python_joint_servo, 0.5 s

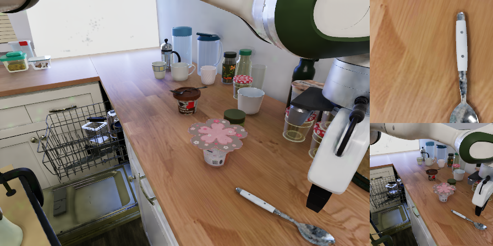R joints -46 28 -6 -80 2 107 -96, 436 -544 110, -6 0 -100, 100 0 -6, 43. Camera 129 -542 384, 62 59 -51, 68 -73 -2
arm.servo_j([-0.809, 0.495, -0.102, -1.394, 0.038, 1.873, -1.671])
arm.gripper.move(0.043)

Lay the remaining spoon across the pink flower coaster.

arm.servo_j([-0.812, 0.500, -0.091, -1.363, 0.076, 1.886, -1.659])
arm.gripper.move(0.042)
